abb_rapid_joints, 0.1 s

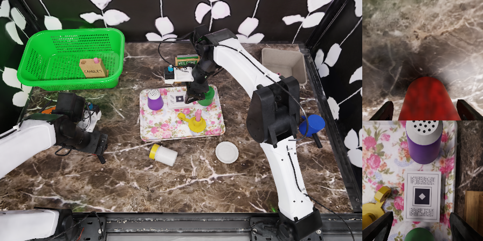R joints 25 144 132 -70 -24 -70, 444 -28 66, -6 42 -91, 99 11 -1, 75. L joints -7 83 40 -35 1 7, 258 281 30, 19 -3 -98, -19 -98 0, 80. Camera -3 -2 719, 45 -1 -89, 0 -100 1
T_ROB_R: MoveAbsJ [24.9,144.1,132.0,-70.4,-23.8,-70.5], vmax, fine, tool0;
T_ROB_R: g_MoveTo 74.9;
T_ROB_L: MoveAbsJ [-7.4,82.5,40.1,-35.3,0.5,7.0], vmax, fine, tool0;
T_ROB_L: g_MoveTo 80.0;

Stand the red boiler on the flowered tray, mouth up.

T_ROB_R: g_MoveTo 74.5;
T_ROB_L: MoveAbsJ [-7.6,82.6,40.3,-35.3,0.9,6.7], vmax, fine, tool0;
T_ROB_L: g_MoveTo 80.9;
